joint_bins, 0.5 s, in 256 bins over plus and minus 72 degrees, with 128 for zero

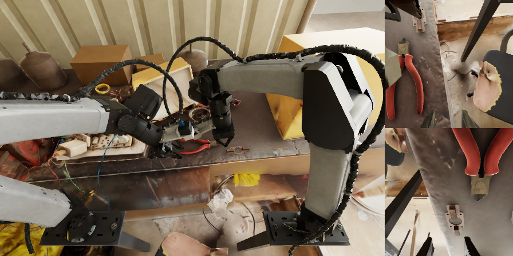R joints 42 116 90 -78 5 -48, 251 -104 75, -12 -22 -97, 99 0 -12, 33. L joints -37 83 46 -27 34 48, 194 46 94, -5 -67 -74, -100 5 2, 29. Camera -79 4 557, 62 0 -78, 0 -100 0

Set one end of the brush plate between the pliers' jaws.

128 120 112 140 131 121 91 128 128 128 128 128 128 82
